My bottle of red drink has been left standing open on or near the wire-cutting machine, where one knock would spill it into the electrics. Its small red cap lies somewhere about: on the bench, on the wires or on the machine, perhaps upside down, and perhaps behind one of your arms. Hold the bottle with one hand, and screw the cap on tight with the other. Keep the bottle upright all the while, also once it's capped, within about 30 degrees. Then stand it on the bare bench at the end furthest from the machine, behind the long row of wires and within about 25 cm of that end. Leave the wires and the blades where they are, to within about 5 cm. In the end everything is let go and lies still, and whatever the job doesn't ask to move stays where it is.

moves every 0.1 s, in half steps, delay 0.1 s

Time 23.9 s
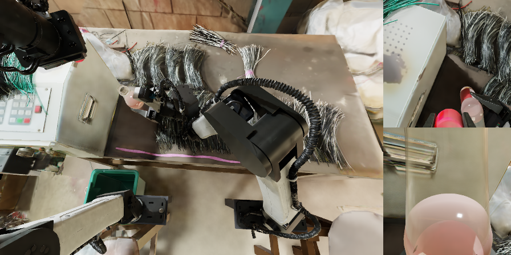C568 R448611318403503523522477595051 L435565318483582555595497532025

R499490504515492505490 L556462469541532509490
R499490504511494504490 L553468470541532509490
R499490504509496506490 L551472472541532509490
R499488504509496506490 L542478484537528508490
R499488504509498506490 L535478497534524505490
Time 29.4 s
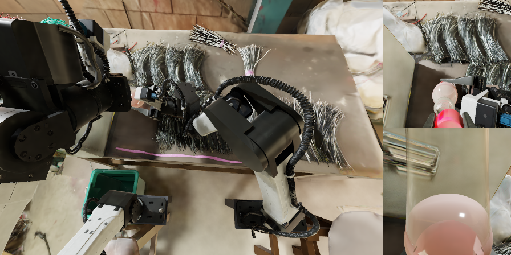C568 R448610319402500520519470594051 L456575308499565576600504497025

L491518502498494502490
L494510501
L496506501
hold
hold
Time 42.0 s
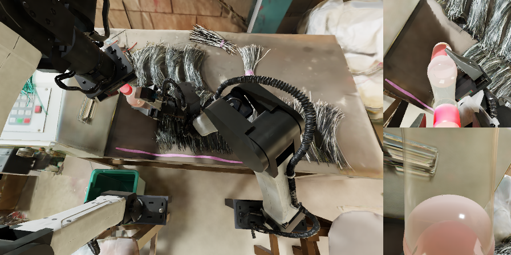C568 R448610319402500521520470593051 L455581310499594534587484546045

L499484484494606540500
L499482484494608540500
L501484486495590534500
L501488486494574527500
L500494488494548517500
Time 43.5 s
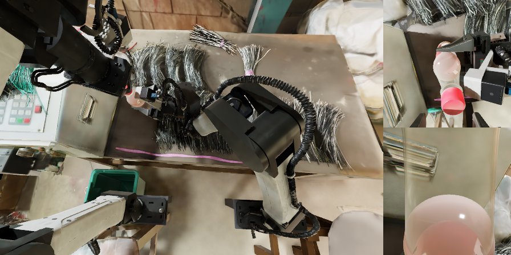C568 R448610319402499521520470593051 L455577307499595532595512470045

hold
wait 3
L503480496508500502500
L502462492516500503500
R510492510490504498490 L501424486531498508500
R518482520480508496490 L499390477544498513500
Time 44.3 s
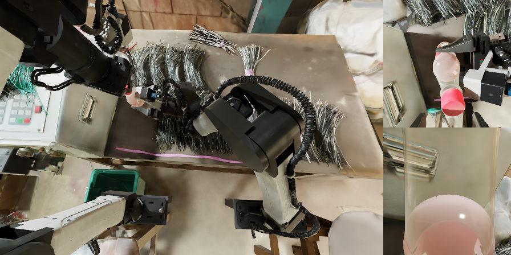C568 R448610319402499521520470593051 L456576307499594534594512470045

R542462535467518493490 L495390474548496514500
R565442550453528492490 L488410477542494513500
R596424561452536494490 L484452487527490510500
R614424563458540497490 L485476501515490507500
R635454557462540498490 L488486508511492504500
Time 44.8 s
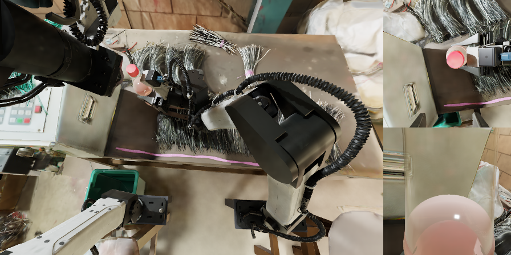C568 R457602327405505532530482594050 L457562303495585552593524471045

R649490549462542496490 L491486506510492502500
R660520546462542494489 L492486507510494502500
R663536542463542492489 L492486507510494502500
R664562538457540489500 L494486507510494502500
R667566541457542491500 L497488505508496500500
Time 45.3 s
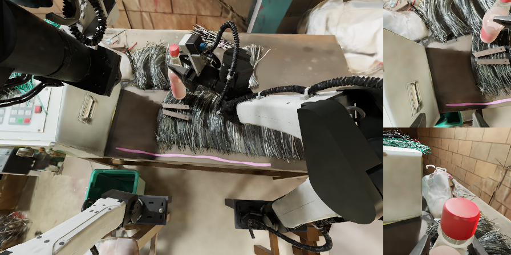C568 R486587339416500555554488583038 L456561303492584553593525473045

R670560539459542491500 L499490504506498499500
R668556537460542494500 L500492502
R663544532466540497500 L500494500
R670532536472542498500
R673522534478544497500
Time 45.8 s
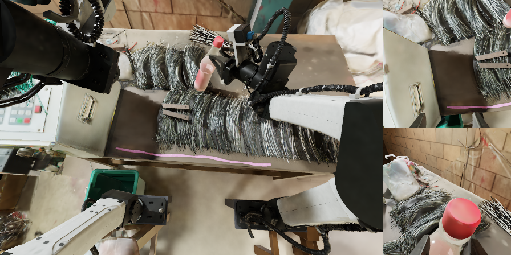C568 R518591349433509574574498567038 L455560304492583555593526475045

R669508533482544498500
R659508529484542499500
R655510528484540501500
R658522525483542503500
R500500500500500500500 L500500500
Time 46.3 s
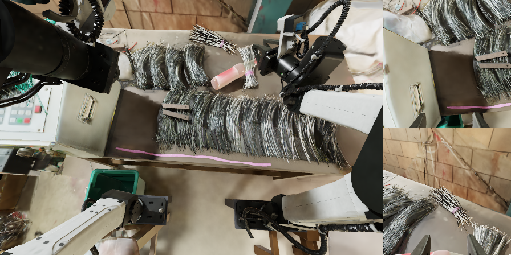C568 R553589357458510590590497543037 L455560304492583556593526475045

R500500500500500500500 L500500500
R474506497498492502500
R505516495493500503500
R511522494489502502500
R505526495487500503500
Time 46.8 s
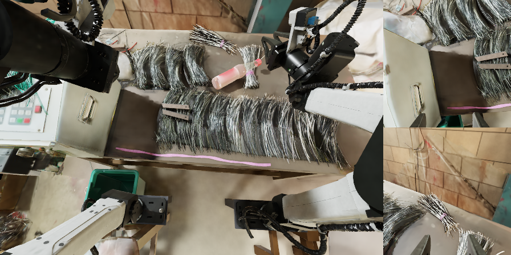C568 R556585359461505592592494539037 L455560304492583556593526475045

R503528495487500503500
R503528495487500503500
R501534504478502510540
R497542514470504518540
R489554534453510531530
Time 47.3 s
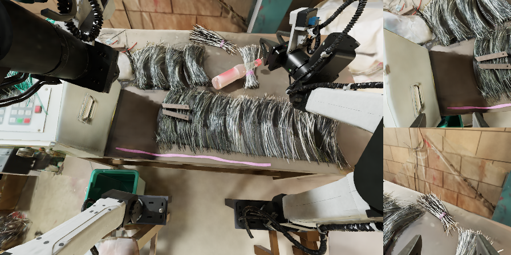C568 R556586359461507592592495539065 L455560304492583556593526475045

R483558552440516543509
R478570557428522550505
R473584550422526553500
R474596535416532552500
R474600525412536549500
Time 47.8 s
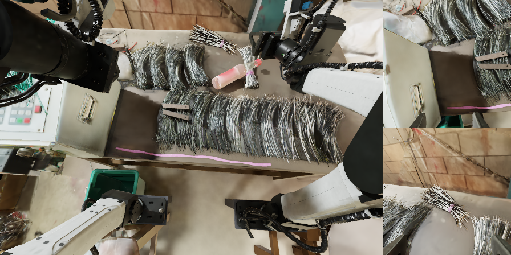C568 R553592368465525590592526529084 L455560304492583556593526475045

R473600513411542547500
R471596502411544543500
R470594486410548538500
R469594473411550533500
R471590455411554526500
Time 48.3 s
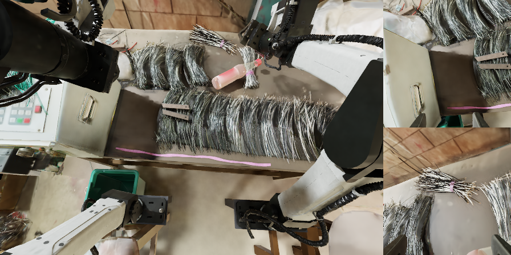C568 R547602374472554579584554493084 L455560304492582556593526475045

R471586441412558520500
R475578425411562514500
R480570412412564508500
R485560397413566498500
R490552381414568492500
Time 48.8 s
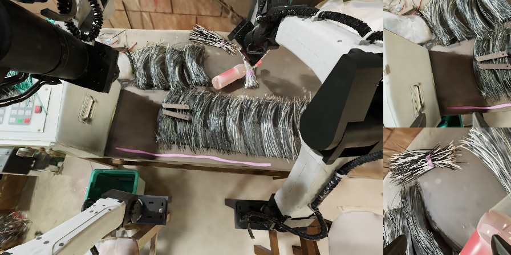C568 R539608369484581557568551447084 L455560304492582556593526475045

R496546383423560486500
R503542386432550484500
R513538407446536485500
R517534428460524488500
R518528444470516488500
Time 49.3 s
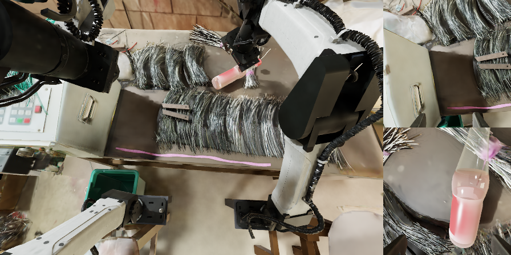C568 R535611358498594533550529419084 L455560304492582556593526475045

R513522456478510489500
R510520461480508490500
R507518465481506492500
R505518468483504492500
R503514474487502495500
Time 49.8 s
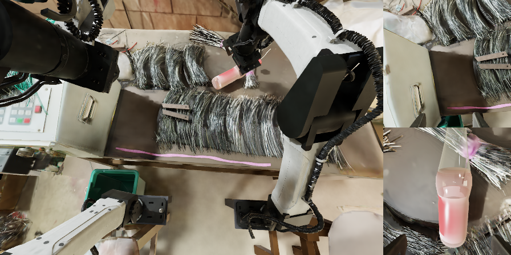C568 R537613355502596527547523415084 L455560304492582556593526475045

R502508480491500496500
R502502488
R501500494
hold
hold
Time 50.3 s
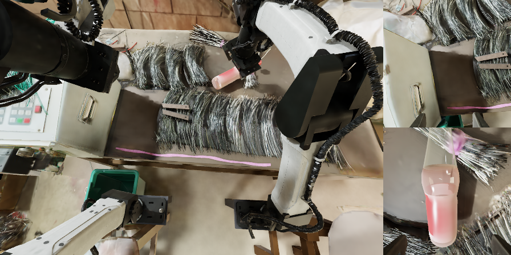C568 R537614352504598522547517413084 L455560304492583556593526475045

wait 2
R496514509504500503500
R495528515
R493552525505498505500
R492572531507498506500
R492572529507498506500
R492564529507498506500
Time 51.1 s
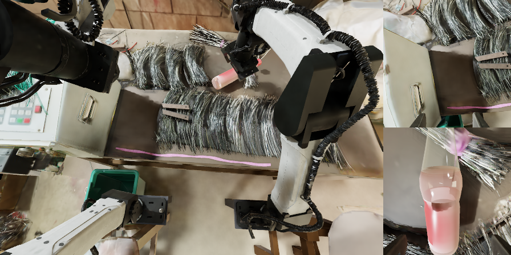C568 R537620354504598522547517413084 L455560304492583556593526475045

R493550531509498506500
R494542527509498506500
R496540522507498506500
R497538516505498505500
R497530514503498505500
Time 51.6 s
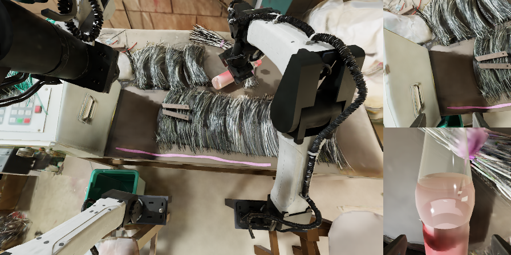C568 R537627357504597524547519414084 L455560304492583556593526475045

R498530512503498505500
R498530512503498505500
R498530512503498505500
R498532510503498505500
R498530508
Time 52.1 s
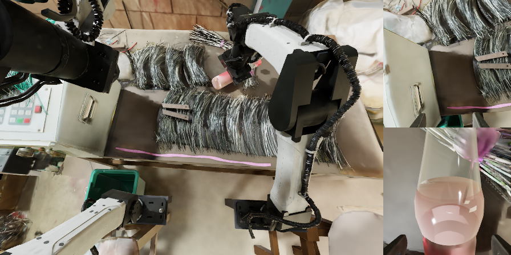C568 R536630358504597524547520414084 L455560304492583556593526475045

R499524506
R499520506501498504500
R499516504501498504500
R499516504
R499514504501498504500
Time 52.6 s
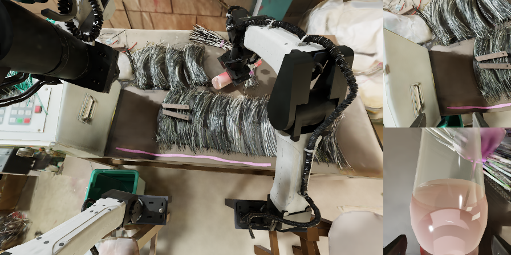C568 R536632359504597524547520414084 L455560304492583556593526475045

R498514502
R498510502
R500506502
hold
hold
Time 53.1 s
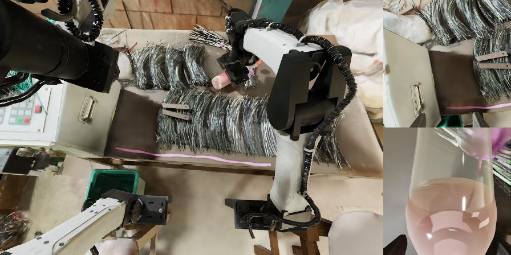C568 R535634359502597525547521414084 L455560304492583556593526475045

hold
R504500499
R504500499
hold
hold
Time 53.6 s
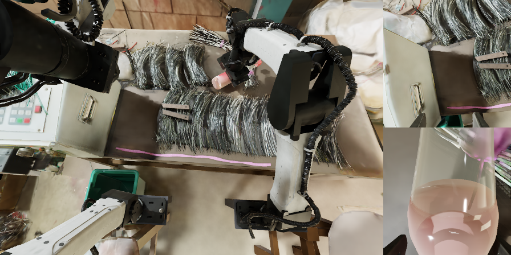C568 R536634359501597525547521414084 L455560304492583556593526475045

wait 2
R500500498500500500460
R500500498500500500460
R500498500500500500470
R500496500502500500486
R500496500502500500486
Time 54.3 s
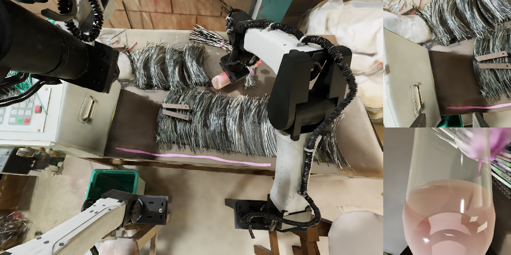C568 R536634359501597524547521414051 L455560304492583556593526475045

R500496500502500500486
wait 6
R500492500
R500488500502500498490
R504462501510496492490
R508434502516494483490
R520410504526490473490
R533386507534488462490
R546370514544484454490
R551354529555482450490
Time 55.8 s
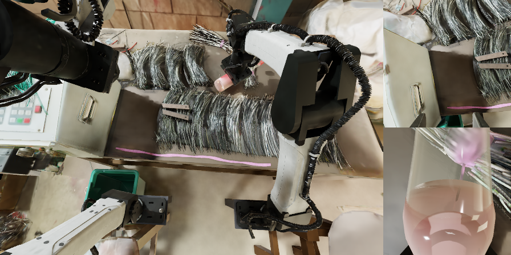C568 R539632356509596527553518417051 L455560304492583556593526475045

R555346542566482448490
R557342549570480447490
R558342553572480448490
R560340555574480448490
R564336556576482448490
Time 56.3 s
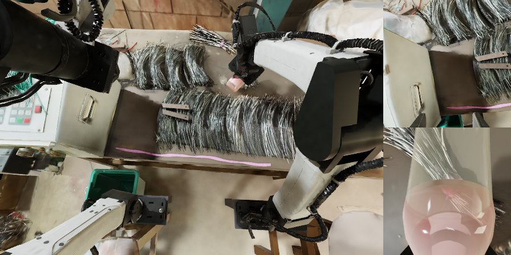C568 R549623354528583548570516431051 L455560304492583556593526475045

R568330557580484447490
R580328558582486448490
R587328555584486448490
R594330550586484449490
R597328547588484449490
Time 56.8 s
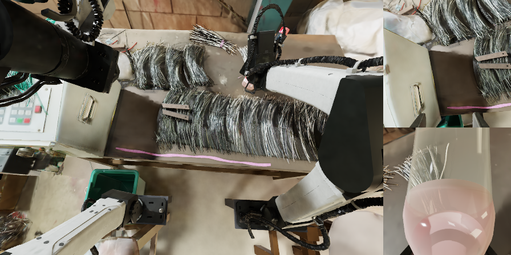C568 R562618356537561570585509447051 L455560304492583556593526475045

R599330545590482451490
R593326544589480453490
R592330548587478457490
R592348548580478461490
R599380543566480469490
